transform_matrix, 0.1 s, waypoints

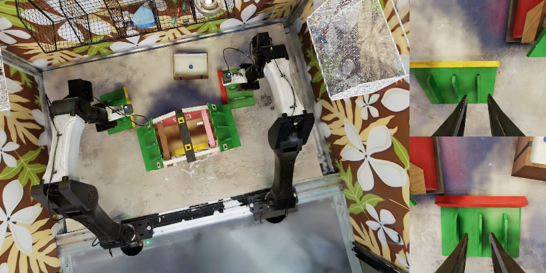R 491 -268 47, -1 38 -92, 100 -3 -2, 34. L 455 248 66, 2 -16 -99, -100 -4 -1, 34. Camera 248 -70 867, 8 -2 -100, -21 -98 0
right matrix: 0.034 0.999 -0.006 0.491 0.924 -0.029 0.380 -0.268 0.380 -0.018 -0.925 0.047; gripper: 0.034
left matrix: 0.038 -0.999 0.016 0.455 -0.987 -0.040 -0.157 0.248 0.158 -0.009 -0.987 0.066; gripper: 0.034

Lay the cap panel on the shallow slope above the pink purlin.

right matrix: 0.038 0.999 0.011 0.495 0.926 -0.039 0.376 -0.262 0.376 -0.004 -0.927 0.029; gripper: 0.035
left matrix: 0.054 -0.998 0.014 0.454 -0.986 -0.055 -0.158 0.246 0.159 -0.005 -0.987 0.042; gripper: 0.035
